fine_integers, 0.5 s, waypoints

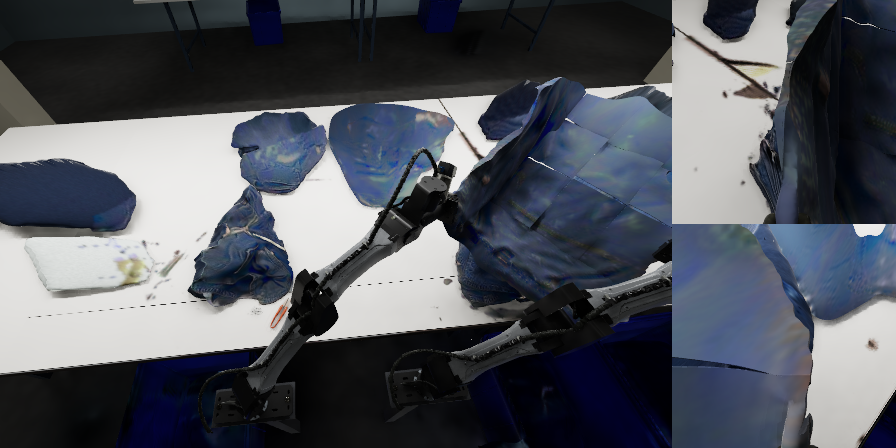R 177 -802 309, 61 -63 -48, -74 -67 -8, 9. L 391 -340 310, 57 -78 -27, -74 -63 25, 10. Camera -123 9 882, 62 -4 -78, -9 -100 -2
17661,-80191,30885,22013,-10464,13569,913,39066,-34033,30968,19539,-6839,13029,952

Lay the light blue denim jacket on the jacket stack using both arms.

14617,-81401,27131,22303,-12045,13923,0,39811,-35040,30285,18543,-5529,12672,0
